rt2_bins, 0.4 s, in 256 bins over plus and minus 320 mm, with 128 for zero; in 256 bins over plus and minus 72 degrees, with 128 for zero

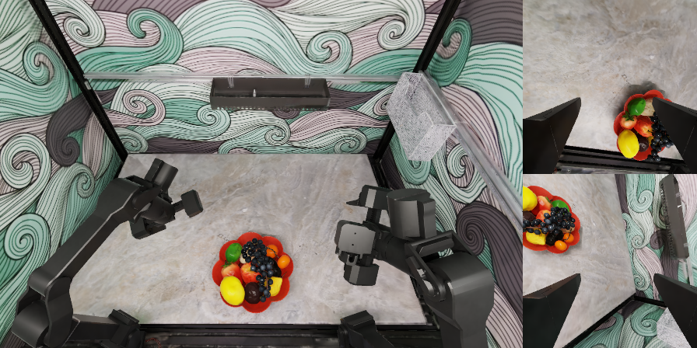R 164 -242 381, 70 29 -65, 71 -19 68, 86. L 270 176 223, 31 -15 -94, 31 -92 25, 86. Camera -128 -56 894, 65 0 -76, -1 -100 0

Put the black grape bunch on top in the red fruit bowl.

1 128 128 128 128 128 128 1 128 128 128 128 128 128 1
